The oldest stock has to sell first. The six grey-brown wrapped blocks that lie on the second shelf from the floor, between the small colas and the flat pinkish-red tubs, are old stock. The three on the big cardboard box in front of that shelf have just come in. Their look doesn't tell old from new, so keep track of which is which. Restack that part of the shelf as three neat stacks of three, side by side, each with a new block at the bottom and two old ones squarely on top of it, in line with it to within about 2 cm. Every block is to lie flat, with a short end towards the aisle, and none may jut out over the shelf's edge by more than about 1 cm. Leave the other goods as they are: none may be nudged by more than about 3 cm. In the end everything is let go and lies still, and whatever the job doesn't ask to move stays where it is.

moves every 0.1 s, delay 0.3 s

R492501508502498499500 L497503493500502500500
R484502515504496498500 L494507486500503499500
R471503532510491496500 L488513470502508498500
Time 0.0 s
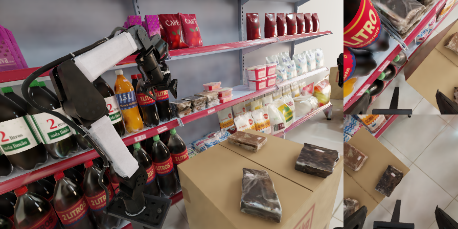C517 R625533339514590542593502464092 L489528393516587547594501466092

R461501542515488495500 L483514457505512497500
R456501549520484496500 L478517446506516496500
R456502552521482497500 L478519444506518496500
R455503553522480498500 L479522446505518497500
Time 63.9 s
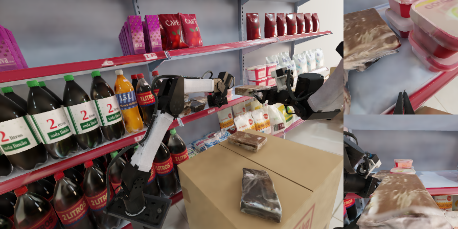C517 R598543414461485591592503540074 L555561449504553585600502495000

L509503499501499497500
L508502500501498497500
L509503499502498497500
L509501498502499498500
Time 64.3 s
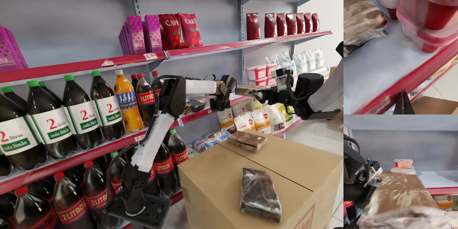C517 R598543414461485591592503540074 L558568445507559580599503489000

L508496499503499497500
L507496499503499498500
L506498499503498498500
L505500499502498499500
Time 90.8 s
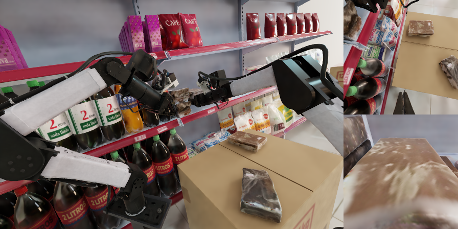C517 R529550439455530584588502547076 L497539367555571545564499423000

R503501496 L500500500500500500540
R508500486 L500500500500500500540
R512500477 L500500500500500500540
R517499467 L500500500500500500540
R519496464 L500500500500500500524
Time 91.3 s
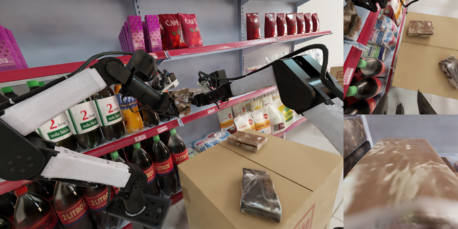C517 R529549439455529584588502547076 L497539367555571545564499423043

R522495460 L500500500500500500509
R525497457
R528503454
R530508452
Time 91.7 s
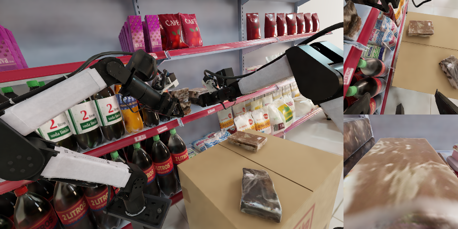C517 R535548430455529584589502546076 L497539367555571545564499423090

R534513458497500498490 L509499505502497500500
R536517464496501498490 L518499511504495500500
R543520479496503498490 L532501528507488500500
R548523489495504499490 L541504545510481501500
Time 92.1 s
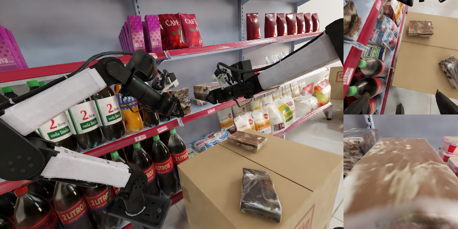C517 R545542415456527585589501546076 L497538367555570545564499423091

R553525498495506499490 L545508557512475502500
R554527500495506499490 L544510562513471502500
R552527501494506499490 L543507564514470500500
R550526502495505499490 L542499565516470498500
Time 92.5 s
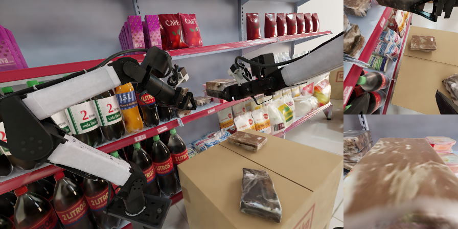C517 R561540409460526588591501541076 L511537377554563556570503429091

R548524504495506500490 L541491568519469494500
R547525507494506500490 L539489570520469493500
R546525510494507500490 L534494571520468492500
R546524515494507501490 L530497573520467491500
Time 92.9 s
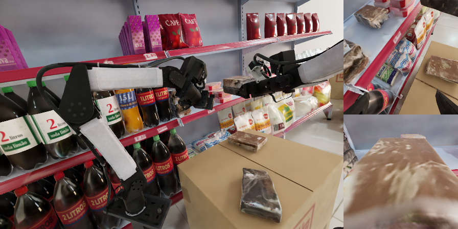C517 R582541411470526592595500530076 L529543398535555575586512451091

R541524518494506501490 L521502572519465491500
R537525520495505501490 L513505571519464491500
R527529518494504501490 L504506562516467492500
R518531516493502501490 L497507554513469494500
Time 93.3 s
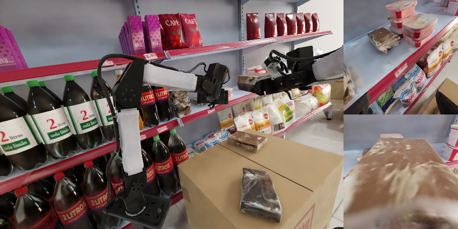C517 R599540412481525595598500520076 L546545421516536592597510479091

R510531515493500502490 L491503545510473496500
R506529514494500501490 L489502539508476497500
R504528512494499501490 L488502533507481498500
R502528511494499501490 L488503529506484498500
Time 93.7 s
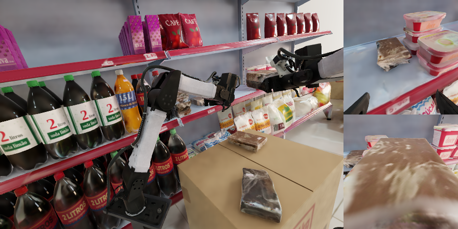C517 R609539414487525596599500513076 L551550442489523597599505511091

R501528511494499502490 L488504523504488499500
R501528512494499502490 L490504519503491499500
R501528511494499502490 L492503514502493500500
R501528511494499502490 L494503511501494500500
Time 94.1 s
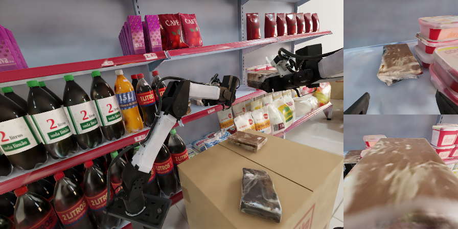C517 R610540415488525596599500513076 L548552453472518594596503528091

R501527509494499502490 L496503508501495500500
R500522506495499501490 L497503506502496499500
R500512503497499501490 L497503504502497499500
L497503504501497500500
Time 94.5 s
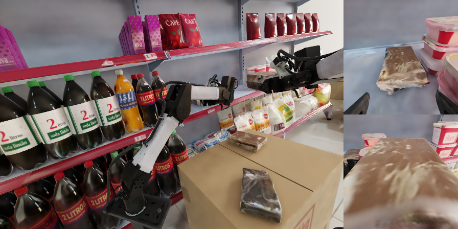C517 R610542416487526596599501513076 L546552458468517593595503532091

R499494500 L497503503501497500500
R499494500 L497504503501497500500
R500496500 L497504503501497500500
R500498499 L498503502
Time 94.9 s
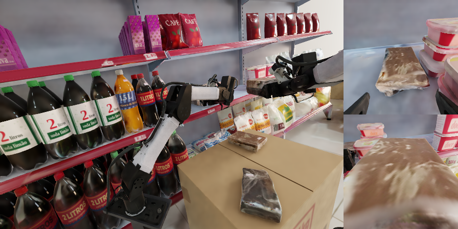C517 R611548417486531594599503513076 L546552458467517593594501533091

L498501501
hold
hold
hold
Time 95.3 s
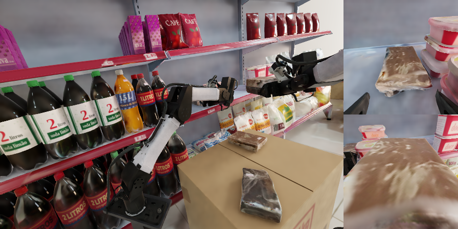C517 R610547417486530594599503514076 L546553459465517592594502535091

hold
hold
hold
L500501501
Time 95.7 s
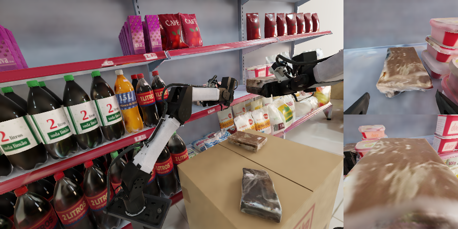C517 R610547417486530594599503514076 L545553459465516592593501536091

L499501503
L498502506
L497503509
L497504512
L498504512
L499505513499503502500
L500505513499504502500
L500506513498504503500
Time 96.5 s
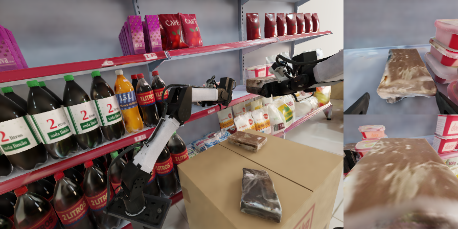C517 R610547417486530594599503514076 L543553462463516592593500538091

L498509514497503503500
L497510515497503503500
L496510515497503503500
L496508514497502503500
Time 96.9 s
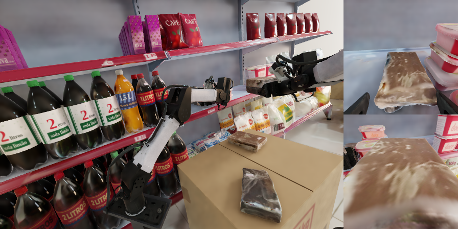C517 R610547417486530594599503514076 L543552465464515592593498537091

L496506512498502503500
L497506510498502502500
L497506508498502503500
L498506506498502502500
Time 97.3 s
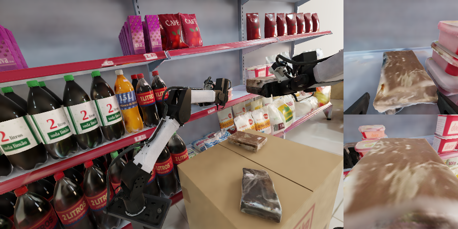C517 R610547417486530594599503514076 L542554468465515592593499536091

L498506506498502502500
L498506505498501502500
L498506505498501502500
L499506504498501502500
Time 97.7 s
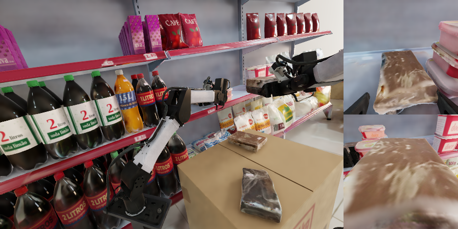C517 R610547417486530594599503514076 L542554469465515592594499535091

L499505503
L499502502
hold
hold
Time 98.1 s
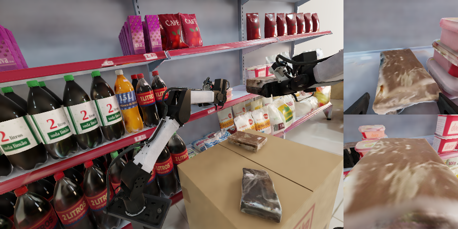C517 R610547417486530594599503514076 L541555470466516593594500535091

hold
L500498499
L501498499
L501498499
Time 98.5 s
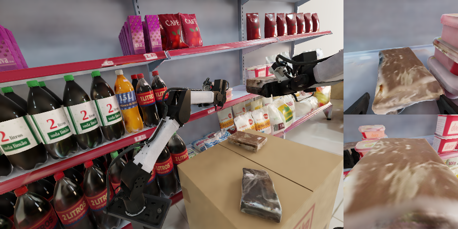C517 R610547417486530594599503514076 L541556470466517593594502534091

hold
hold
hold
hold
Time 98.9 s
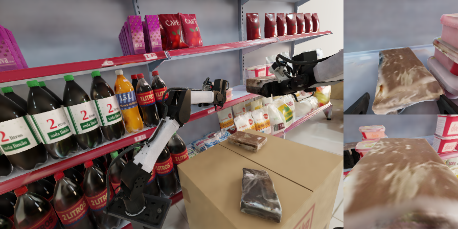C517 R610547417486530594599502514076 L541555470466517593594502534091

L503499499
L506500498
L509501498
L511501497
L511502497
L509502497
